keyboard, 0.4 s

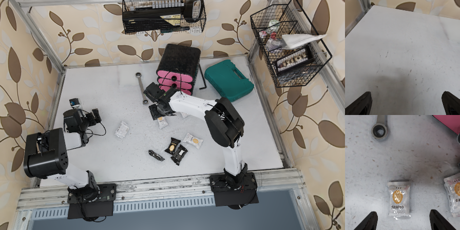R -64 879 529, -14 92 37, 93 -1 38, 63. L -436 899 534, -13 52 85, 97 -11 21, 90. Camera 969, -1 87 50, 100 1 0

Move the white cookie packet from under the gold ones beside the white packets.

R> r1
